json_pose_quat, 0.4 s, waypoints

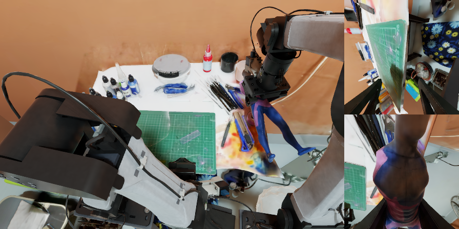R 338 -151 83, 7 3 -100, 33 -95 0, 55. L 115 49 9, 75 12 -65, -65 -7 -76, 74. Camera -79 -3 569, 57 17 -81, 17 -98 -9
{"right": {"position": [0.338, -0.151, 0.083], "rotation": [0.008, -0.986, -0.165, -0.036], "gripper": 0.055}, "left": {"position": [0.115, 0.049, 0.009], "rotation": [0.321, -0.681, 0.603, -0.264], "gripper": 0.074}}

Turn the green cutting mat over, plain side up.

{"right": {"position": [0.339, -0.150, 0.083], "rotation": [0.008, -0.985, -0.171, -0.035], "gripper": 0.030}, "left": {"position": [0.131, 0.049, 0.008], "rotation": [0.331, -0.674, 0.596, -0.284], "gripper": 0.073}}
